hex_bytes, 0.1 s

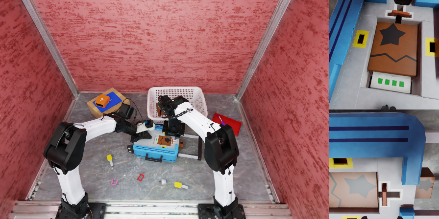R 52 754 452, -1 100 0, 99 1 -16, 22. L -70 788 470, 76 65 0, -1 1 -100, 0. Camera 882, 1 77 64, 100 -1 0

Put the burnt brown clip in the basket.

800800800800800800C2C800800800800800800FFF
